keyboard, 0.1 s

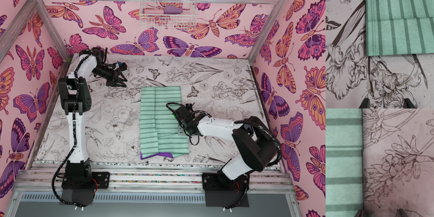R 141 904 433, 3 90 43, 100 -4 0, 31. L -183 840 665, 75 66 -1, -1 -1 -100, 32. Camera 926, 2 86 52, 100 -2 0

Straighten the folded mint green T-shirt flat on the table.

R> a3 r3 w2 L> s1
